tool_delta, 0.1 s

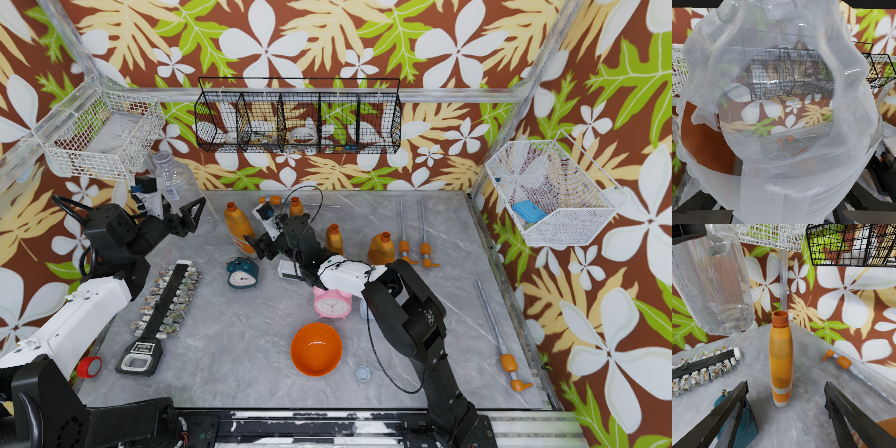R -211 627 491, -79 18 59, 60 0 80, 80. L -354 506 487, 34 10 93, 94 -3 -34, 73. Camera 800, 0 78 63, 100 0 0

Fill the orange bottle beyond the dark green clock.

R500498505501500500501 L529500498499510506488
